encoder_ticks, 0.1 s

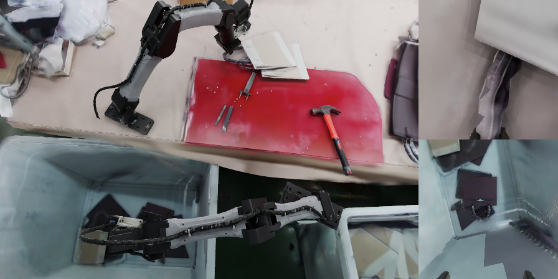R joints 126 149 141 -60 10 23, -317 108 28, -7 39 -92, 98 19 1, 55. L joints -27 138 116 -55 0 -1, 466 152 -3, 20 -9 -98, -42 -91 0, 14. Camera -188 -77 826, 28 15 -95, 44 -90 -1
3479,3744,3647,1364,2160,2307,55,1746,3618,3369,1420,2045,2032,14

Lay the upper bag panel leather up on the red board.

3455,3554,3333,1541,2177,2296,55,1746,3566,3348,1429,2051,2030,0
